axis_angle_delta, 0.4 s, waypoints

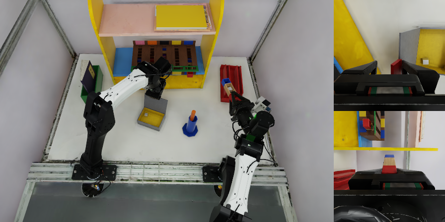R 257 -301 294, 97 26 -5, 5 1 100, 24. L 366 13 146, 26 -12 -96, -89 35 -29, 45. Camera -198 -24 969, 49 -1 -87, 1 -100 1

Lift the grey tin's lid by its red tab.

right position: 0.0 0.0 0.0; gripper: 1.9
left position: -0.2 0.6 -1.0; rotation: 0.42 0.74 0.53 7.7; gripper: 4.6
